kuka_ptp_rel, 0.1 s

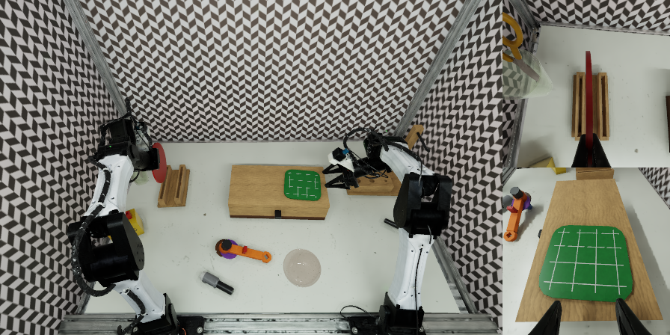R joints -5 127 107 -72 -58 -94, 434 -193 139, 3 85 -53, 100 -3 0, 51. L joints 14 100 92 -45 8 8, 454 396 213, 60 0 -80, 5 -100 4, 5. Camera -119 57 879, 63 1 -77, 0 -100 -2

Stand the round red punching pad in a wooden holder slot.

R: GRIP(50.3)
L: PTP_REL {A1 0.09, A2 0.02, A3 -0.97, A4 0.91, A5 0.25, A6 0.17}
L: GRIP(0.0)
